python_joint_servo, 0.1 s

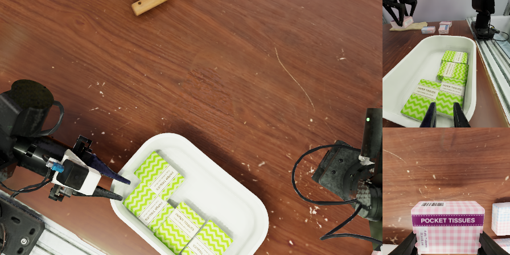R joints 22 97 72 -52 7 25, 335 -186 104, 24 -3 -97, -7 -100 2, 61. L joints -12 64 6 10 66 50, 147 118 78, 8 -95 -31, -100 -6 -6, 20. Camera 161 -7 774, 18 10 -98, 49 -87 0
right.servo_j([0.388, 1.687, 1.256, -0.906, 0.127, 0.439])
right.gripper.move(0.061)
left.servo_j([-0.204, 1.120, 0.106, 0.182, 1.153, 0.866])
left.gripper.move(0.020)

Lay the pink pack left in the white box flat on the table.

right.servo_j([0.303, 1.752, 1.230, -0.772, 0.066, 0.305])
right.gripper.move(0.054)
left.servo_j([-0.207, 1.131, 0.093, 0.156, 1.096, 0.864])
